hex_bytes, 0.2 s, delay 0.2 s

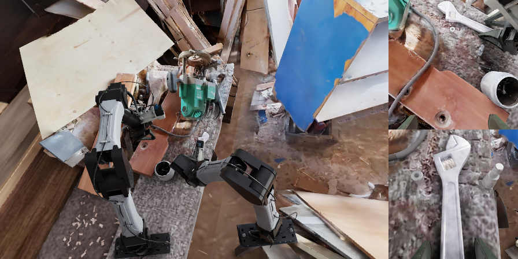R 6 960 448, 13 68 72, 98 0 -18, 45. L -182 788 495, 48 87 11, 26 -2 -97, 69. Camera 973, -1 85 53, 100 2 0

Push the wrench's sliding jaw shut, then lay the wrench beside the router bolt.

94E7E567E81F81A82882F8008008008008008003D3
